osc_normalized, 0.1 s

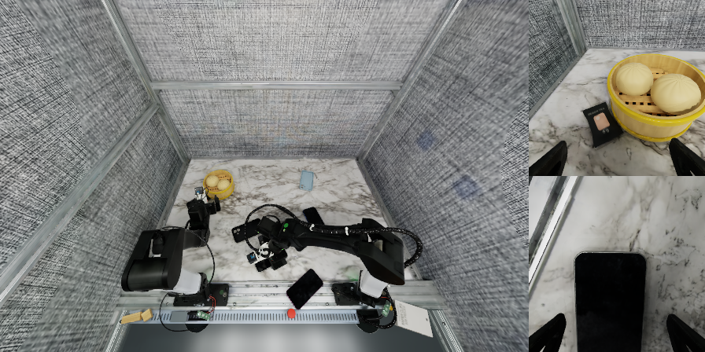R 135 50 35, -10 31 -95, 89 45 5, 94. L 381 352 91, 91 21 -36, 21 -98 -5, 94. Camera -60 64 795, 64 0 -77, -1 -100 0

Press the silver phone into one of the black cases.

[-0.002, -0.005, -0.020, -0.013, 0.007, 0.000, -1.00, 0.000, 0.000, 0.000, 0.000, 0.000, 0.000, -1.00]
